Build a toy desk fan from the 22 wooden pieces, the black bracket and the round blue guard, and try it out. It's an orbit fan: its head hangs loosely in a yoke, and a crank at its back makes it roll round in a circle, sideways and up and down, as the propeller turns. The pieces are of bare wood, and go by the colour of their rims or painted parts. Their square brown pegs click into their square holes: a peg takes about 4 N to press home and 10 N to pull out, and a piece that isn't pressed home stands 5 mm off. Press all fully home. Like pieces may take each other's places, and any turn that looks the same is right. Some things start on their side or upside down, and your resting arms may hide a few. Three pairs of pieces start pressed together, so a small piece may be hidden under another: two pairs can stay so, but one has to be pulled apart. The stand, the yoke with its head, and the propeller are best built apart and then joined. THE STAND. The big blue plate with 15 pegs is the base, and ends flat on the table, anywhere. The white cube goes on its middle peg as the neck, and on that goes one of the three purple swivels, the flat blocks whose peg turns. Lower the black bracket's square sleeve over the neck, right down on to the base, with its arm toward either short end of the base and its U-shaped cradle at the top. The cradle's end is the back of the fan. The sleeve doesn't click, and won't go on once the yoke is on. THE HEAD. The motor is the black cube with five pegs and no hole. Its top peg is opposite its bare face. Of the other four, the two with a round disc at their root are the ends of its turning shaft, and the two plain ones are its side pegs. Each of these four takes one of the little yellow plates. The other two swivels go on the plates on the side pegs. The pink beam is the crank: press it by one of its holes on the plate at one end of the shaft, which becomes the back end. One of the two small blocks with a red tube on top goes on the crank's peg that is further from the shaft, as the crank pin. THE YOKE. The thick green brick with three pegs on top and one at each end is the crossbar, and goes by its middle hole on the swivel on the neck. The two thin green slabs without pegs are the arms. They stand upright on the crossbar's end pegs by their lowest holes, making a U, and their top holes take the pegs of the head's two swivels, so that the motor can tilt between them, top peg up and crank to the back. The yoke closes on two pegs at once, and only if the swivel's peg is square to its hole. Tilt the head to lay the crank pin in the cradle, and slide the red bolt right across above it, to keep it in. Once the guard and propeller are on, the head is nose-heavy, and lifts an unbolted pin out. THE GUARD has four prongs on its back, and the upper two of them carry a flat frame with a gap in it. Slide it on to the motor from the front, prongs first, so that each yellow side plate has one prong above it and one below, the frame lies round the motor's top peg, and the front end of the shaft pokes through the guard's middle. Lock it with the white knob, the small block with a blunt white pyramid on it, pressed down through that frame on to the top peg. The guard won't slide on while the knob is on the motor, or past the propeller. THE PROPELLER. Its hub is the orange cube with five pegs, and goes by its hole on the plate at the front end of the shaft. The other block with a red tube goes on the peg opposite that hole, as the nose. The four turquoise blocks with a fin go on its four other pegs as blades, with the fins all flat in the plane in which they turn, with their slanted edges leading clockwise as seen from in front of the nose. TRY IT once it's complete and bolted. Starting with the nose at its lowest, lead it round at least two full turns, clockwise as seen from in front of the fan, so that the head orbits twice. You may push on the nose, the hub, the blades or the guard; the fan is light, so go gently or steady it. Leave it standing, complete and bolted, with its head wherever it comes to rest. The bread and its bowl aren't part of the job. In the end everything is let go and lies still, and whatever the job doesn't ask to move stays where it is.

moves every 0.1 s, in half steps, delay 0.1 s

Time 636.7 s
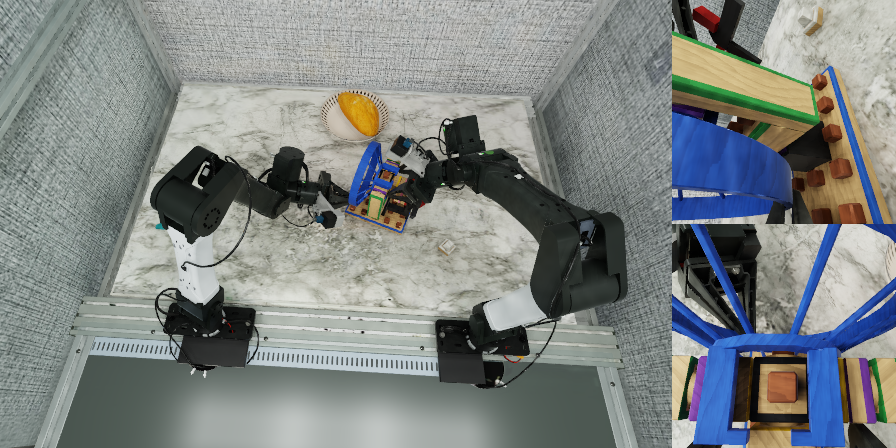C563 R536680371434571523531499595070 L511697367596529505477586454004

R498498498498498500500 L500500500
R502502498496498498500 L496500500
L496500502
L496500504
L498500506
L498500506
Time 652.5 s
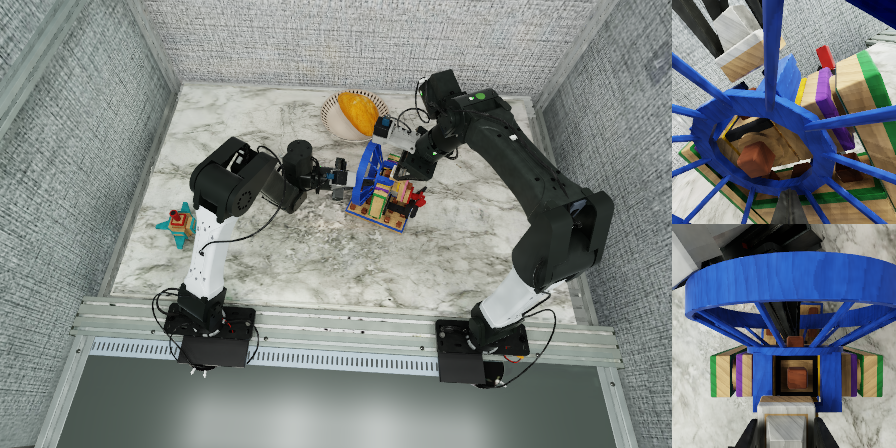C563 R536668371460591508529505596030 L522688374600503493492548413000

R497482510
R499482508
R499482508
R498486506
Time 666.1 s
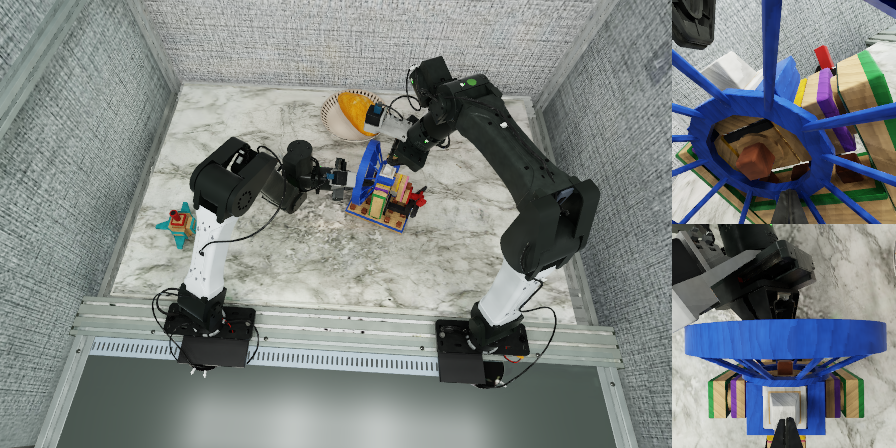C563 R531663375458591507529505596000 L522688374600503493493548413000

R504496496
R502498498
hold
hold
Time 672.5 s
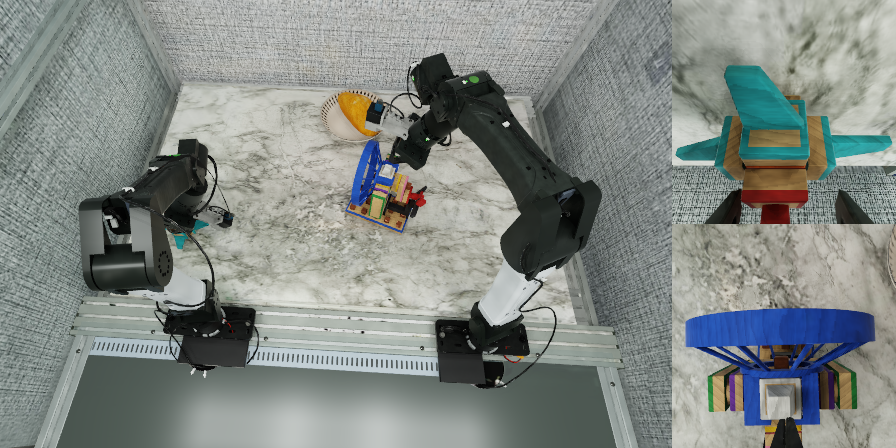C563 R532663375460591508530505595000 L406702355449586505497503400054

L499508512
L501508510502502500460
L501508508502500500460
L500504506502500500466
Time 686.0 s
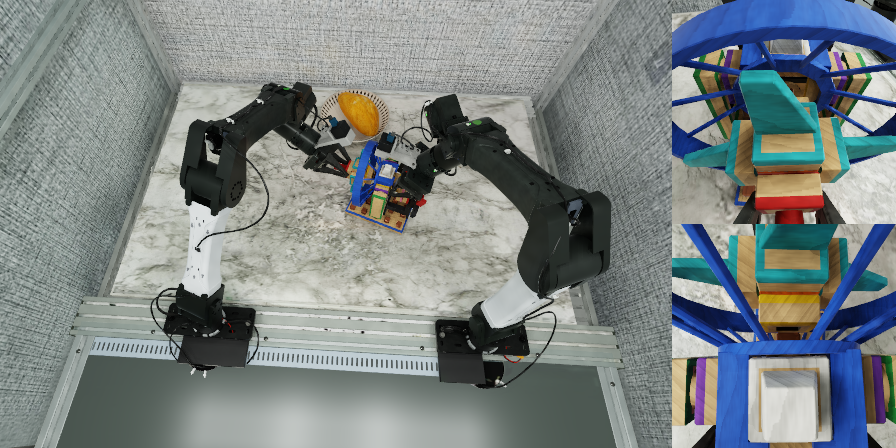C563 R537680371452587511526503596066 L508680381580549467466493406031

L492504501
L492502501
L496502498
L500502496
L502502496
L502502496
L500502496
L498502494
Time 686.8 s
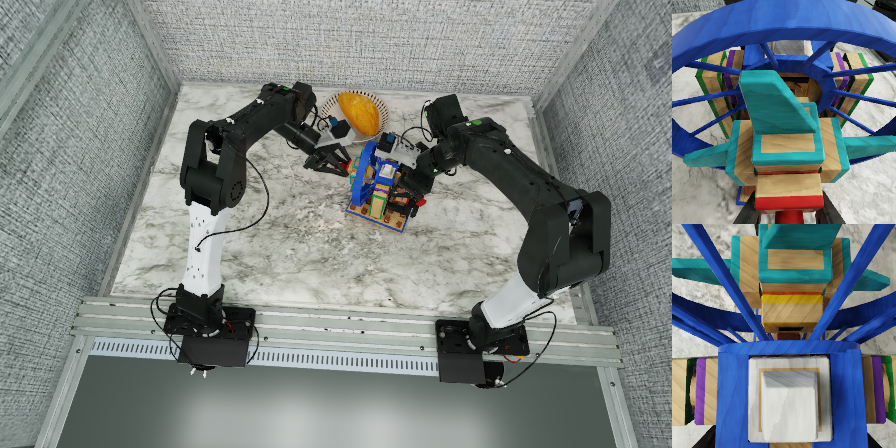C563 R537680371452587511526503596066 L508680381581549468466493406031

L498502494
L498502494
hold
hold
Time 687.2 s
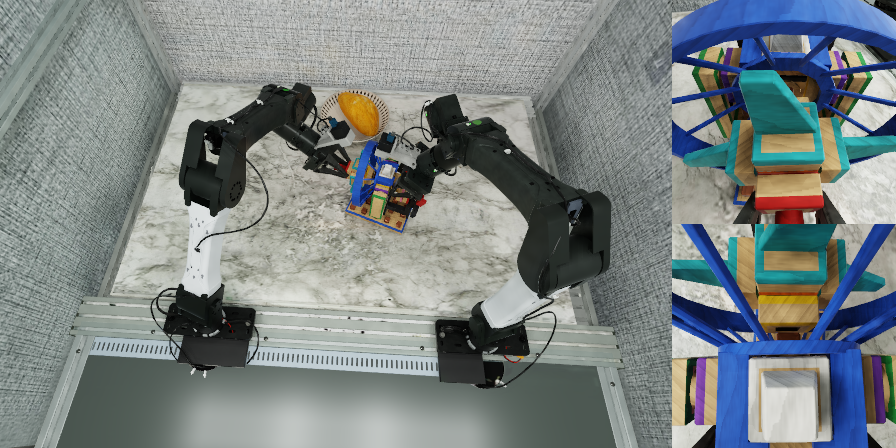C563 R537680371452587511526503596066 L508680380581549468467493406031

hold
hold
hold
R502500502 L502500500
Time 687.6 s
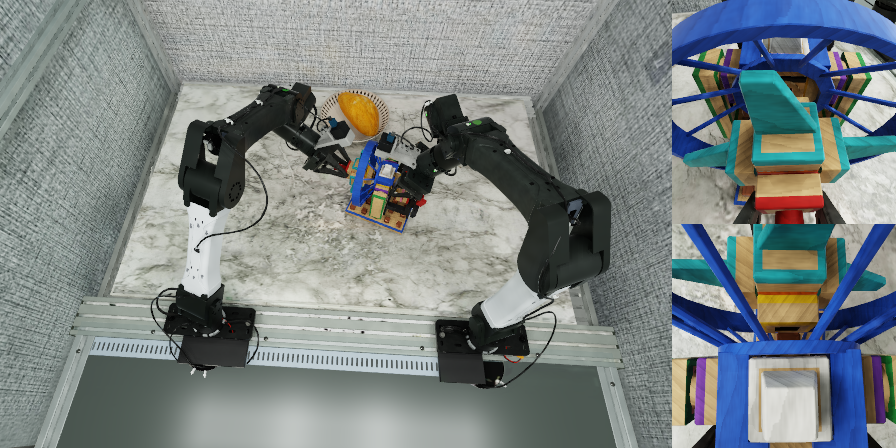C563 R537679371452587511526503596066 L508680380581549468467493406031

R504500504500498498500
R504500504 L504500500
R504500502
R504506500
R504508500 L504500500
R504508500 L504500500
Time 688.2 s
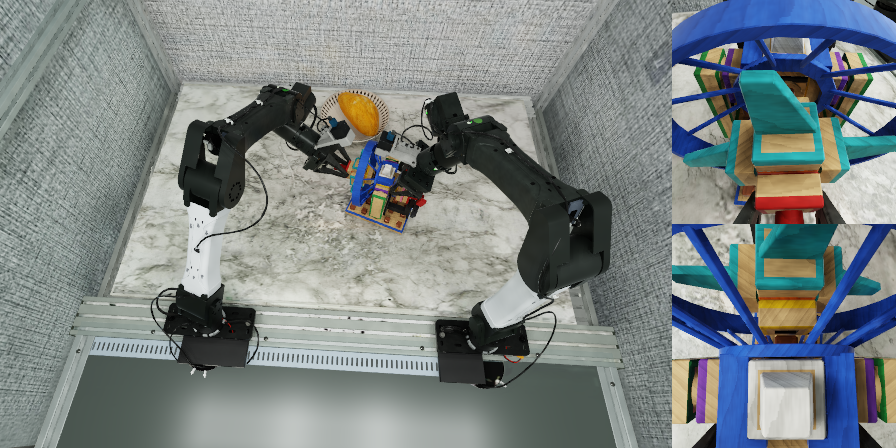C563 R537678372452587511526502597066 L508680381581549468467493406031

R504508500 L504502500
R504508500 L504500502
R504508500 L502500504
R504508500 L502498502
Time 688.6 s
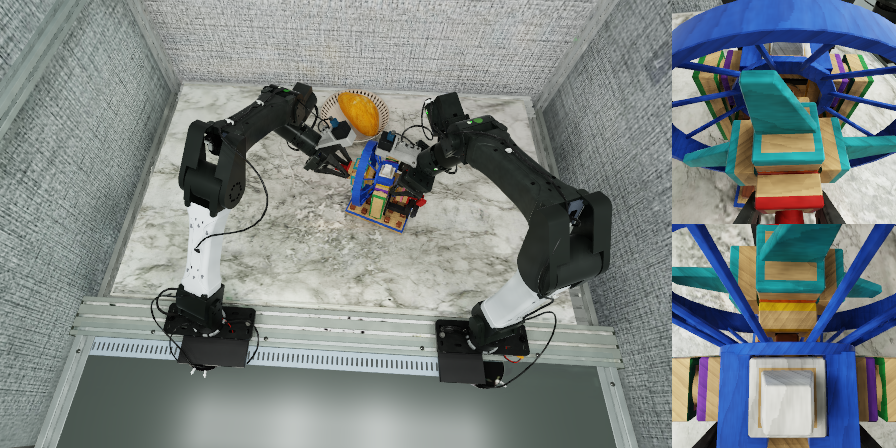C563 R537679372452587511525502597066 L508680380581549468467493406031

R502506500 L502496502
L502498500
L502498498
L502500500
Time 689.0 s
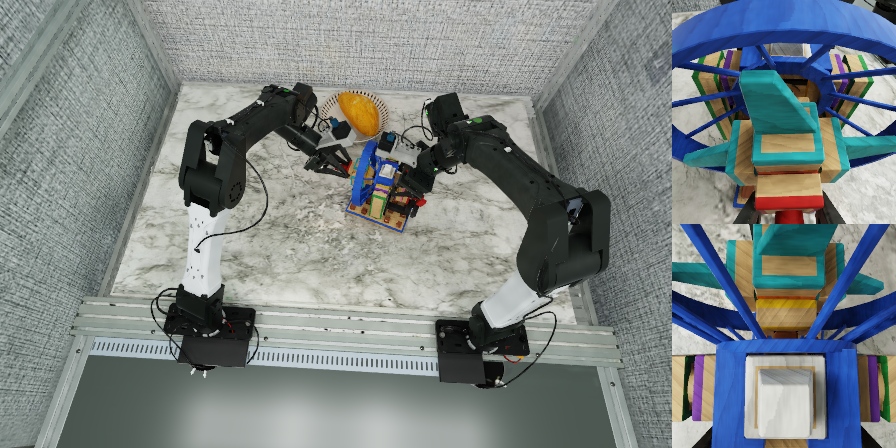C563 R537679372452587510525503597066 L508680380581549468467492406031

L504500500
L504500500
L506500498
L506498498
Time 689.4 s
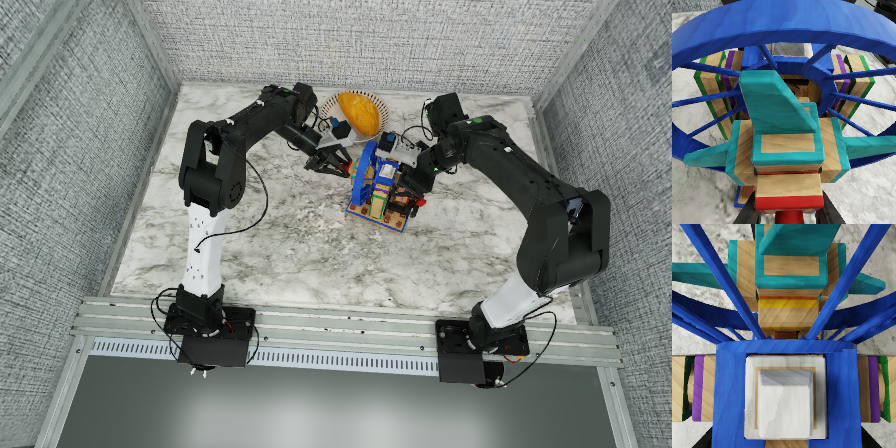C563 R537679372452587510525503597066 L508680380581549468467492406031

L508498497
L506500498
L506498498
L506498498
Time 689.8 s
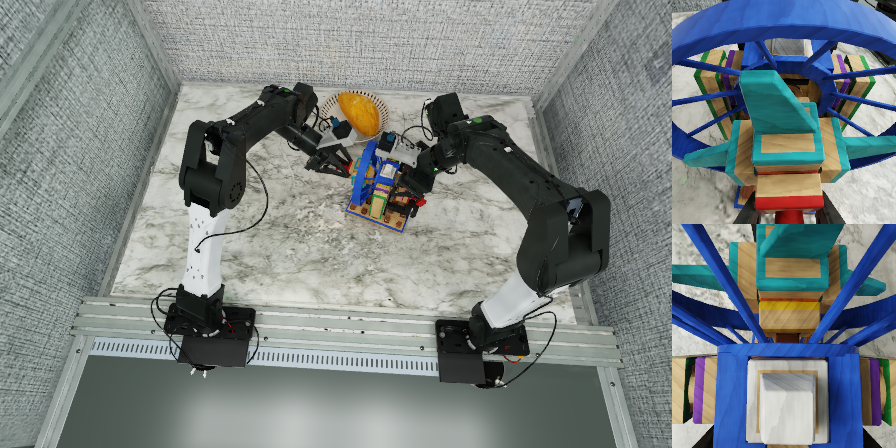C563 R537679372452587510525503597066 L509680380581549468468492406031

L506498498
L504500498
L504500498
L504500498
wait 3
L496500500500502502490
L490498505
L488496507500502506490
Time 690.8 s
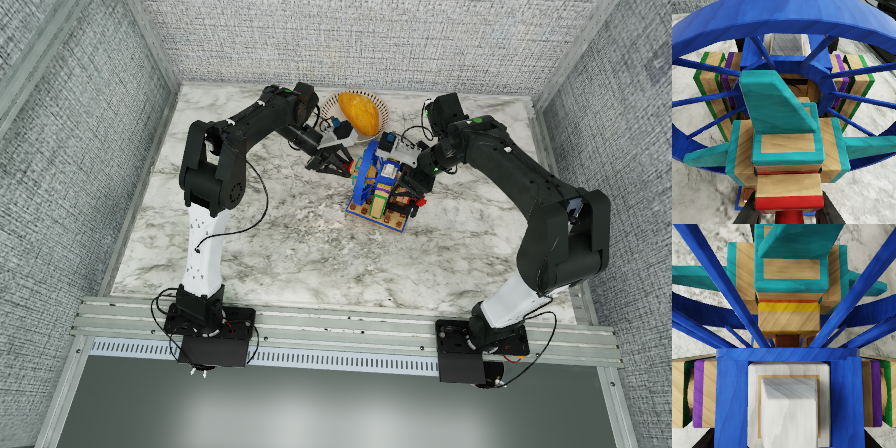C563 R537679372453587510526503597066 L509680380581549468467493406031

L487496509500502506490
L485500509500502506490
L485504509
L487506509
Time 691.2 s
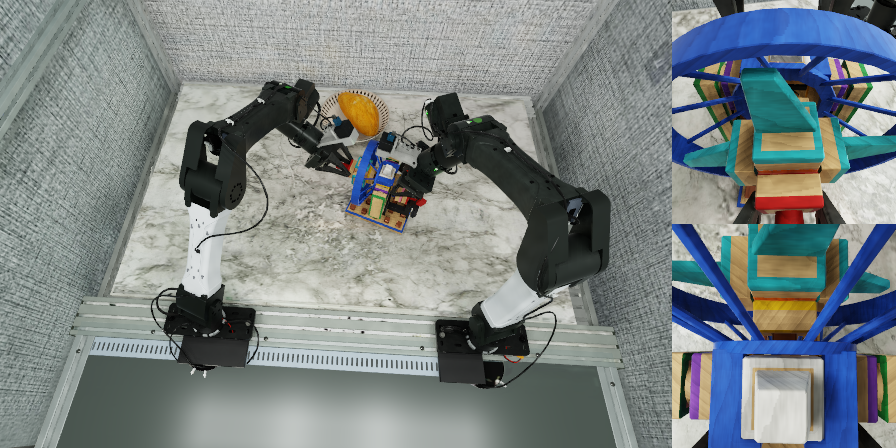C563 R537679372453587510526503597066 L509679380579552468466494406031

L489506509
L491506509
L491506511
L493506508
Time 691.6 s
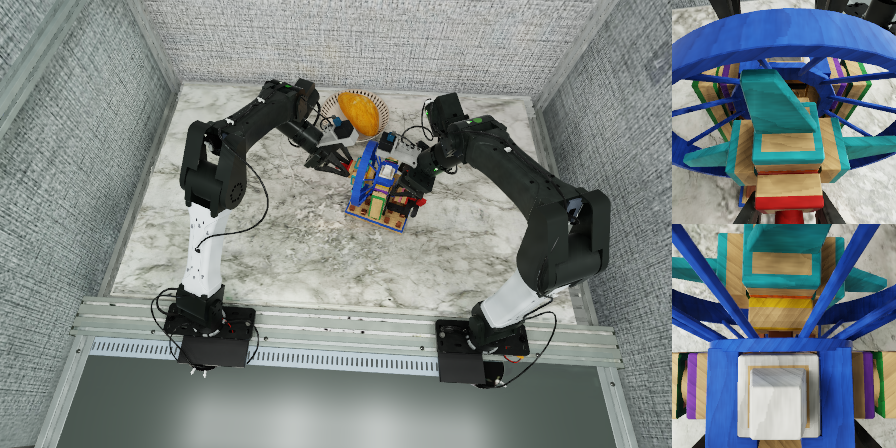C563 R537679372453587510526503597066 L509679380578553467465494406031

L492504506
L492504506
L494504504
L498506502
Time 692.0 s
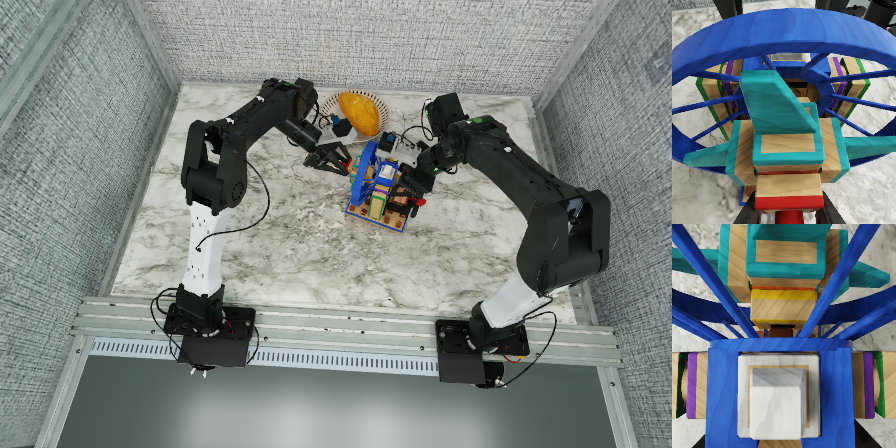C563 R537679372453587510526503597066 L508678381579551467465493406031

L500510500
L500510500
L500508500
L500506500
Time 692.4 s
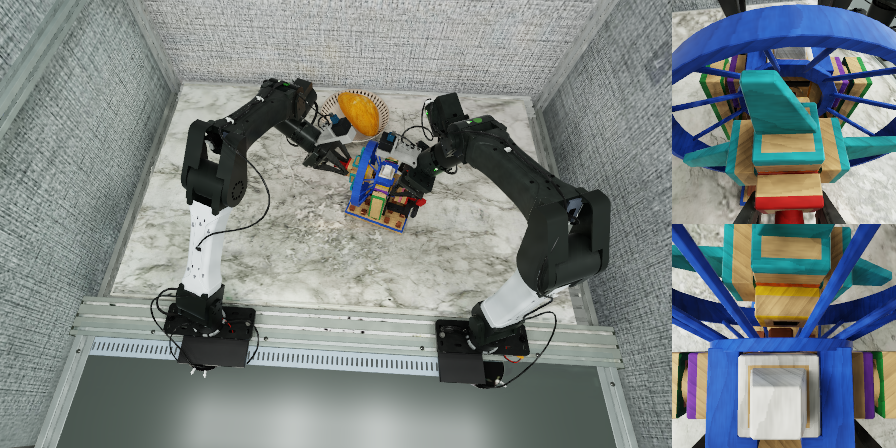C563 R537679372453587510525503597066 L508679381579551467465493406031

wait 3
L494502498502498504490
R498502498500500502500 L490502497504498504490
R498502496502500504500 L490502497504498504490
R498502496502500506500 L490498497504498504490
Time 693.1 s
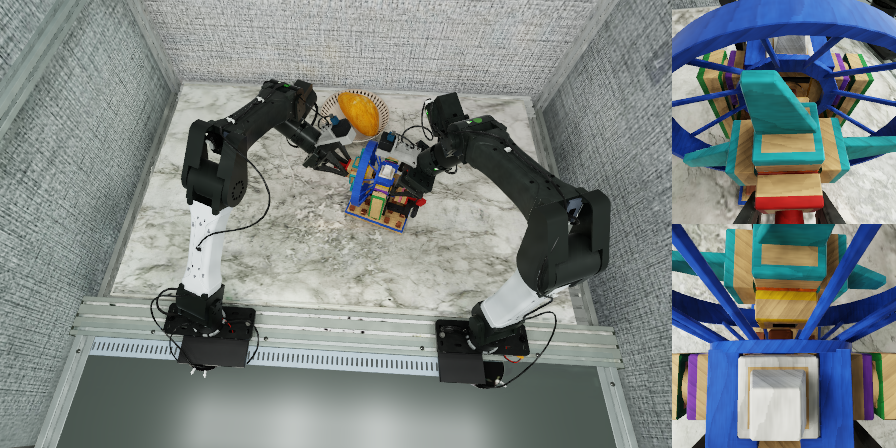C563 R537680372452587510525503597066 L507680381579551466466491407031

R498500496502500506500 L496490498506498502490
R498492500504502506500 L500488498506498502490
R498488500504502506500 L500486496506498502490
R500486500 L502484496508500501490
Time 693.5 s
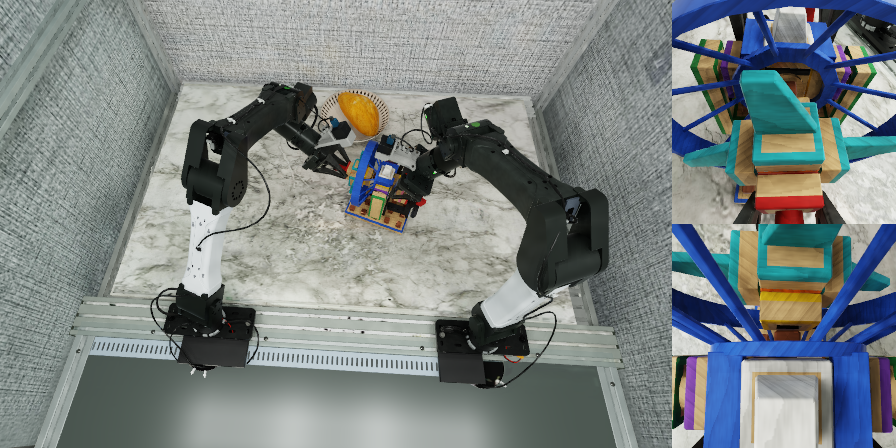C563 R536682371450586509525504597066 L507681381579552466466491406031

R502486500 L502484494508500501490
R502486500 L500482496508500499490
R504486500 L498482496508500499490
R504486500 L498480496506500500490
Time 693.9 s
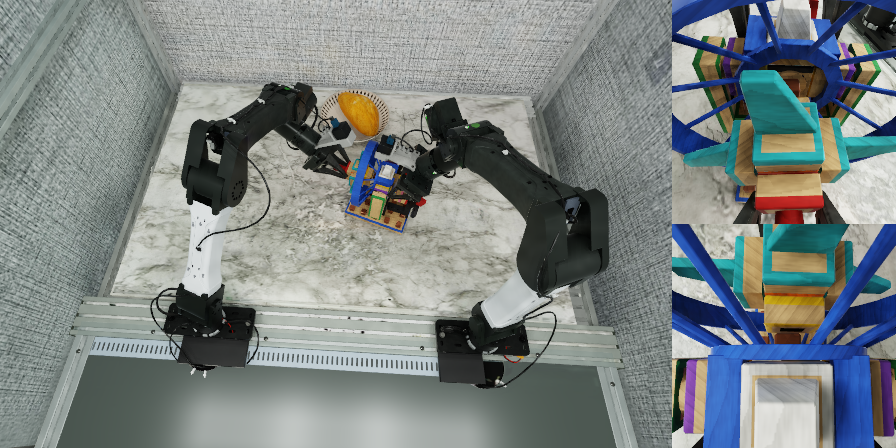C563 R536681371449586510525504597066 L507682381579552467467491406031

R502488500 L500480494506500500490
R502494500 L500482494506500500490
L500486496
L500494500
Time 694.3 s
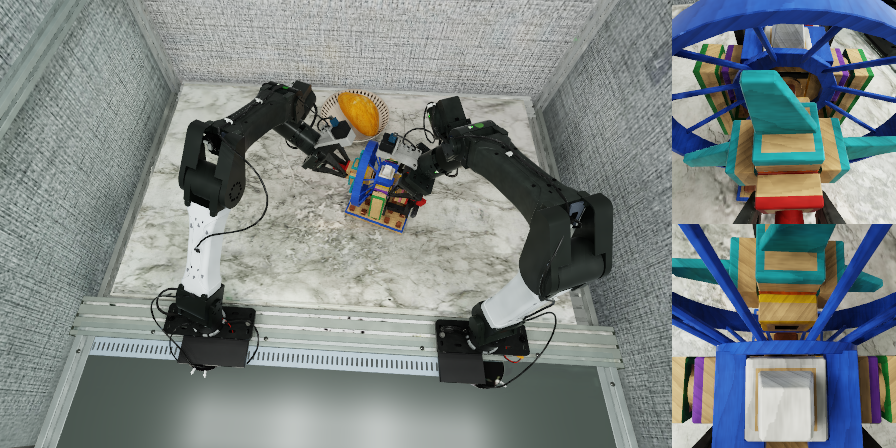C563 R537680371449585512526502597066 L507679380579552468467494406031

hold
L500506500
L500506500
L500504500
L500504500
L500504500
L500504500
L500504500
L500504500
L500504500
L500504500
L500504500
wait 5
L502504498
L502502498502500502490
L504502498
L506504498
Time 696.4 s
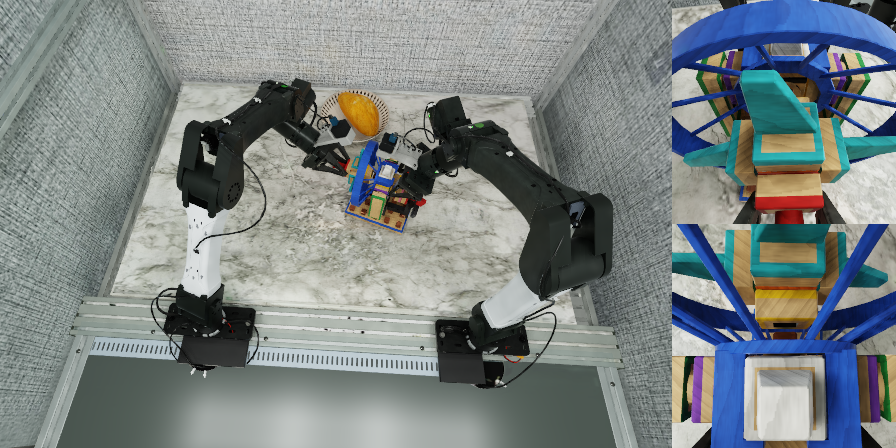C563 R537680371449585512526502597066 L507679380579553469467494406031

L504502498
L504500500
hold
L504498502
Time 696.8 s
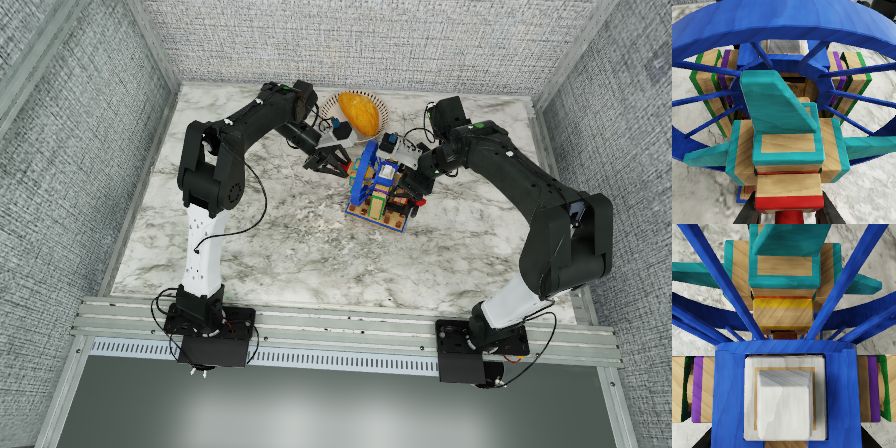C563 R537680371449585512526502597066 L508679380579553468467494406031

hold
hold
hold
hold
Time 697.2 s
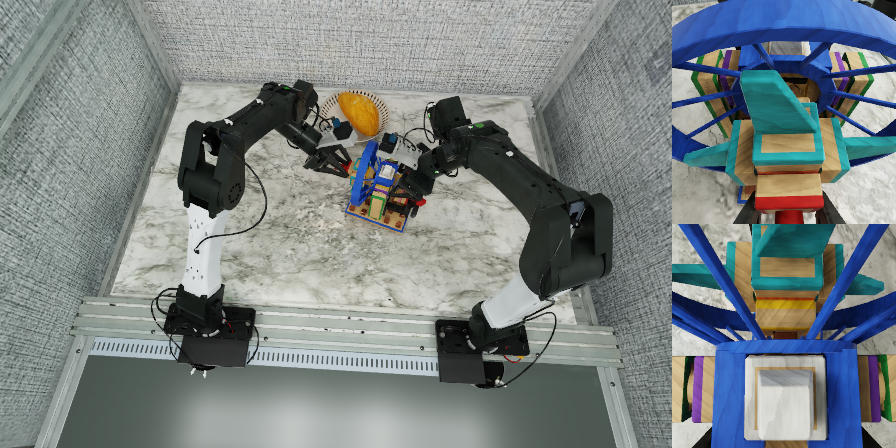C563 R537680371449585511526502597066 L508680380579553469467494406031

L502498498
L502496498
L502496498
L504492500
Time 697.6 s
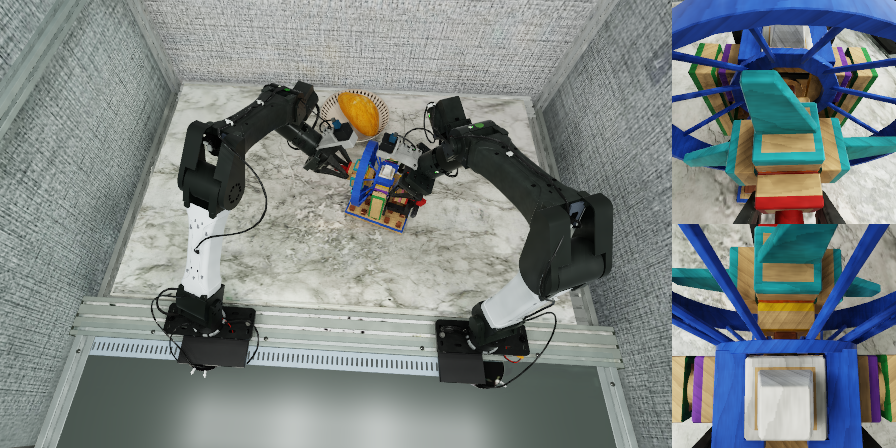C563 R537680371449585511526502597066 L508681380578554469467493406031

L504492498
L504492498
L504490498
L504490498
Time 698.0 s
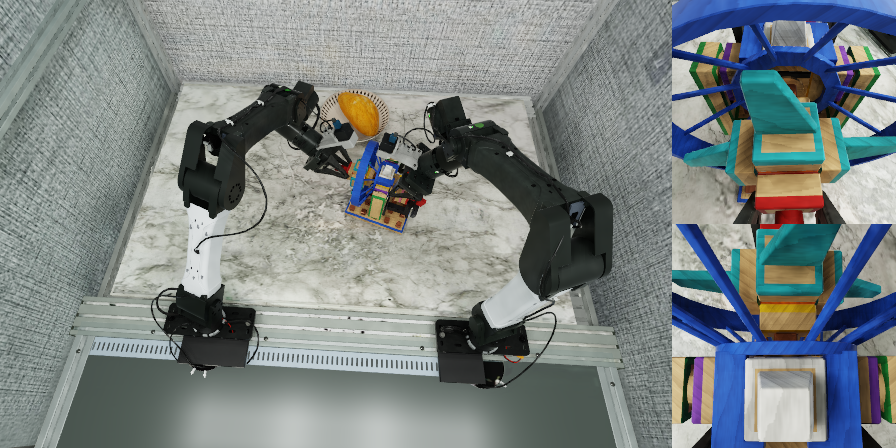C563 R537680371449585511526502597066 L508681380578554469467494406031

L504490498
L504488498
L506490498
L506490498
L504490498
L504490498
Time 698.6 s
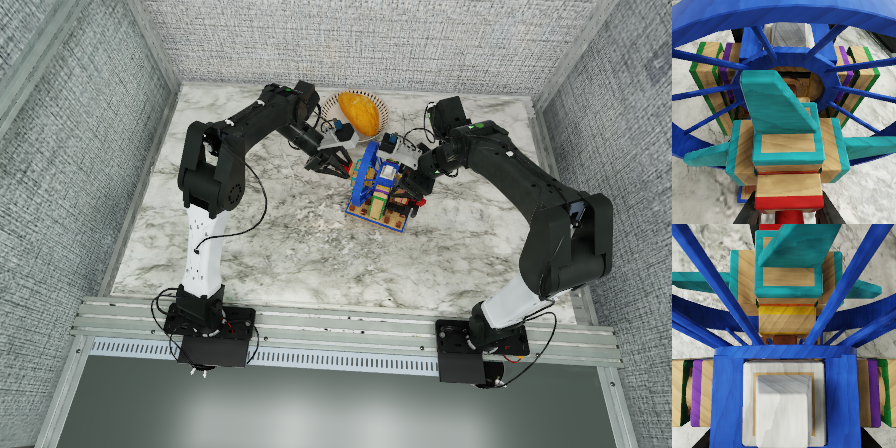C563 R537680371449585511526503597066 L509680380578555469467494406031

L504492498
L504492498
L504492498
L504494498
L504496498
L502496498
L502496498
L502496498
L502496498
L502496498
L502496498
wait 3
L502496498
L502496498
L502494498
L502494498
L502494498
L500494498
L500494498
L500494498
L500494498
L500494498
L500496500
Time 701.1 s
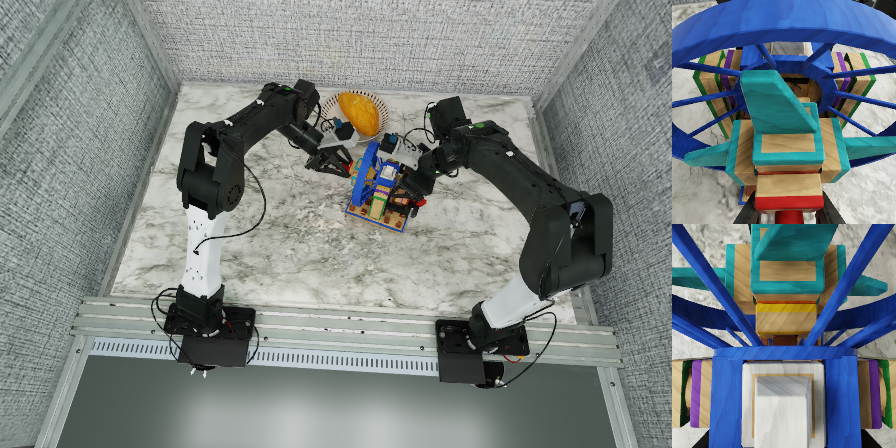C563 R537680371449585511526503597066 L509679379578554470467495406031

hold
hold
hold
hold
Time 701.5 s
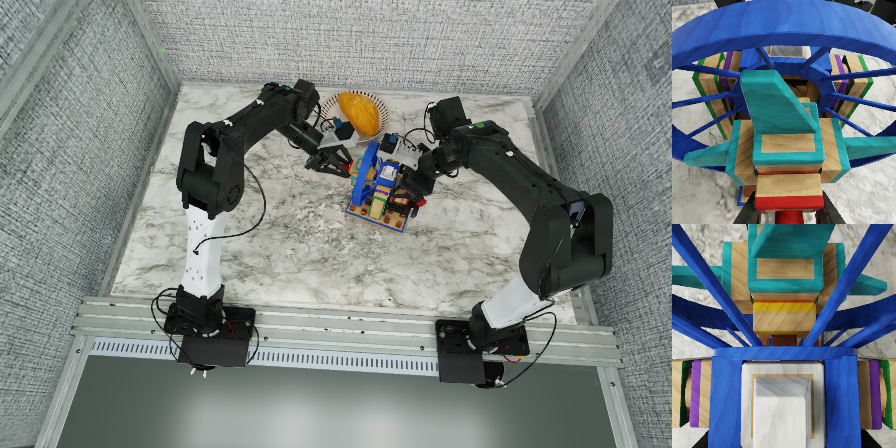C563 R537680371449585511526503597066 L509678379579553469467494406031

hold
L496500506
L496500506
R494496496504496502500 L500502502502496500490
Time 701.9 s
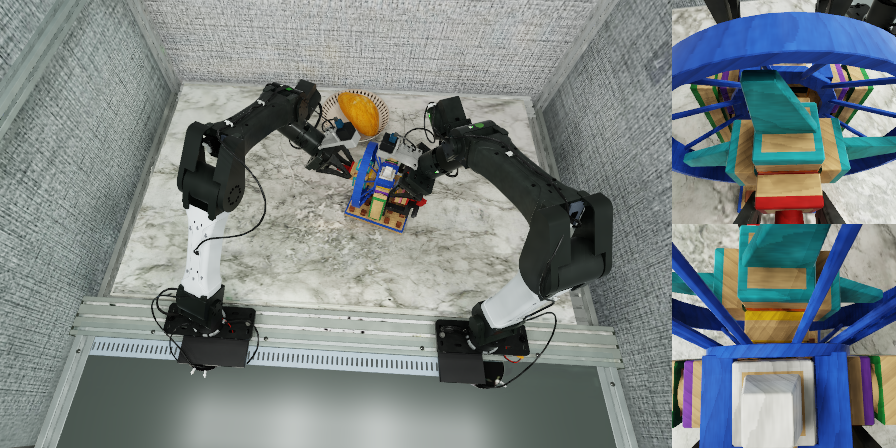C563 R537680372449585512526502597066 L509678379579553468466494406031

R490494495506494502500 L504504498506494498490
R486492497508494503500 L508504494506496496490
R486486499508492505500 L512500493504498496490
R482480503510492507500 L516500493
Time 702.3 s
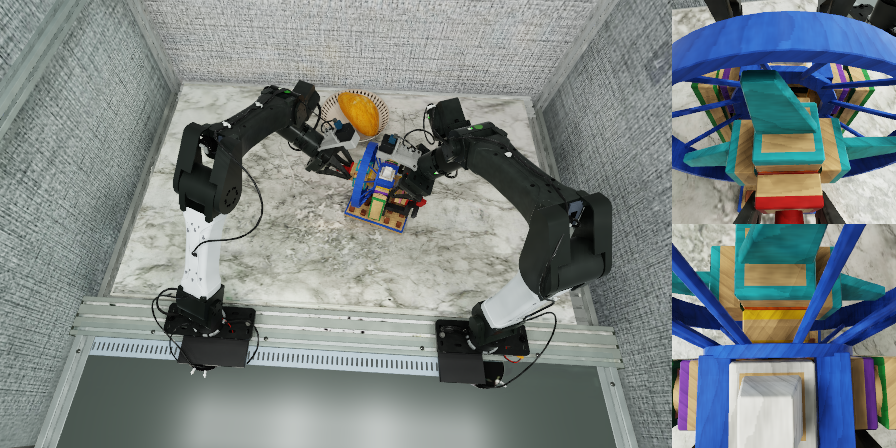C563 R537681372449585512525502597066 L509678378579553471468495405031

R480476503511492509500 L517498491
R476474506511492511500 L519496489504504494490
R472470506513490513500 L521494487503504492490
R472470506513490513500 L519494487503504492490
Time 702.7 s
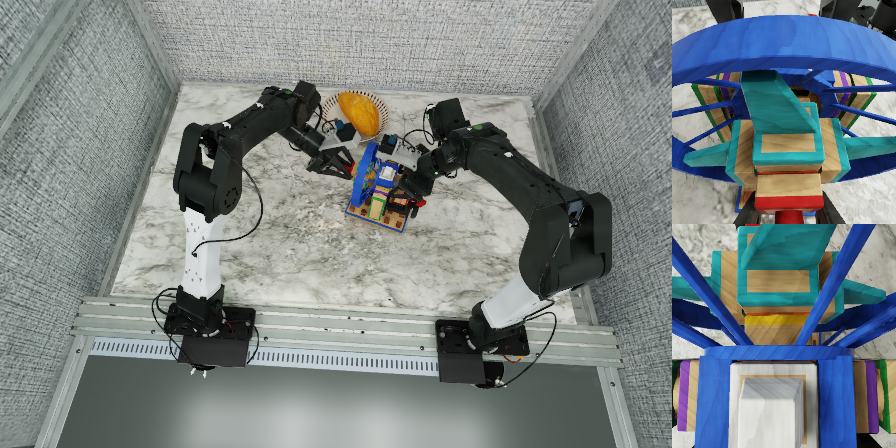C563 R537681372449585512525502597066 L510679378580553471469494405031

R472470506513490511500 L517496487504504494490
R472470506513490511500 L517494489504504494490
R474470506511492511500 L515494489502504494490
R478474503511492509500 L512496493504502494490
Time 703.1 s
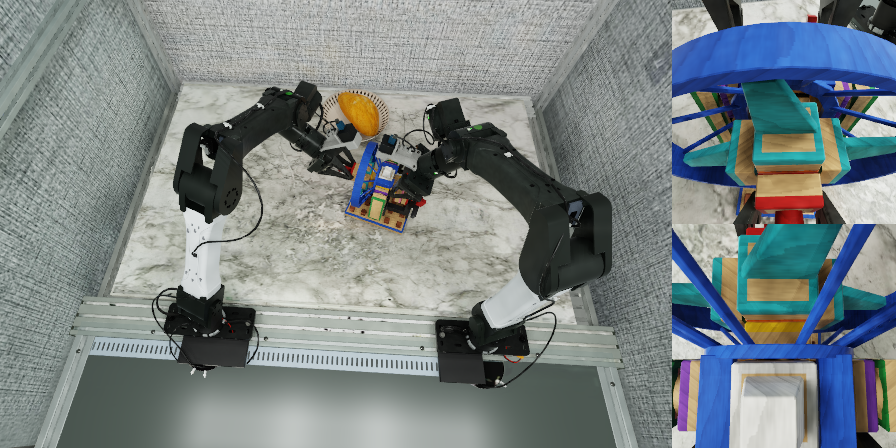C563 R536681372449585512525501597066 L510679378580553471469495405031

R484478501508494507500 L508498495
R488480501506496506500 L504498498502500498490
R492484499504496504500 L502500500
R496488496504498502500 L500502502502500500490
R498488496 L498502502
R498488496
R498488496
R498488496
R498488496
R498488496
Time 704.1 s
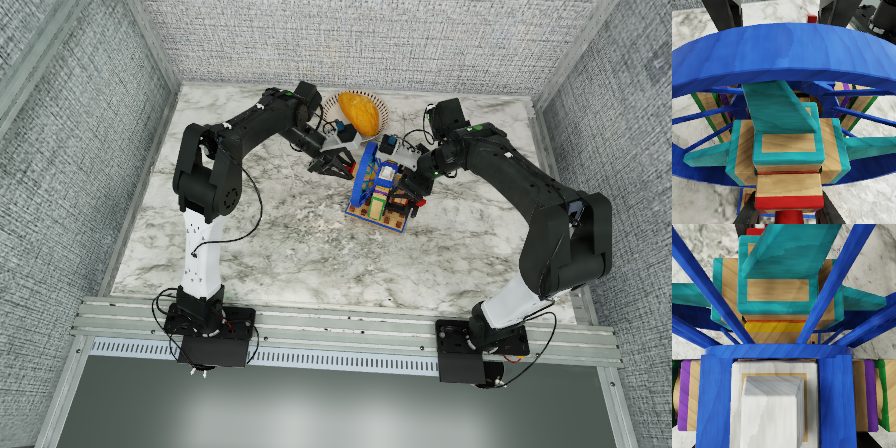C563 R536681372449585512524501597066 L510679378580553471469495405031

R498490496
R498492496
R498494496
R498498498
